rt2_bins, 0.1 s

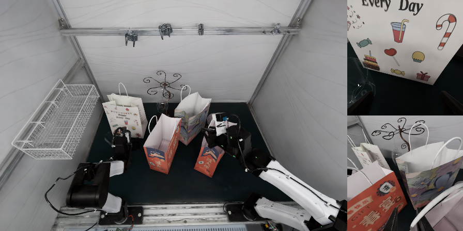R 289 -95 309, 80 50 -32, 46 -87 -20, 25. L 383 318 92, 89 10 -44, 11 -99 1, 94. Camera -124 65 890, 65 -2 -76, -2 -100 1

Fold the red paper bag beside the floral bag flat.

0 128 128 128 128 128 128 185 128 128 128 128 128 128 0
